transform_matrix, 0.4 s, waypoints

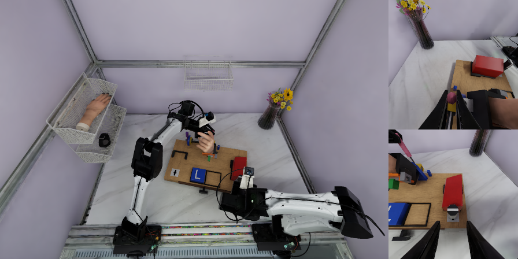R 178 -160 140, 79 -17 -59, -22 -98 0, 44. L 440 -44 179, -3 -90 -44, -100 3 0, 15. Camera -119 71 883, 63 -2 -77, -2 -100 1
right matrix: 0.577 -0.217 0.787 0.178 -0.129 -0.976 -0.174 -0.160 0.806 -0.001 -0.592 0.140; gripper: 0.044
left matrix: -0.012 -0.999 -0.031 0.440 -0.444 0.033 -0.895 -0.044 0.896 0.002 -0.444 0.179; gripper: 0.015

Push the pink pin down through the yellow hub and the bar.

right matrix: 0.578 -0.216 0.787 0.178 -0.127 -0.976 -0.175 -0.160 0.806 0.001 -0.592 0.140
left matrix: -0.012 -0.999 -0.031 0.440 -0.446 0.033 -0.894 -0.042 0.895 0.003 -0.446 0.175; gripper: 0.000
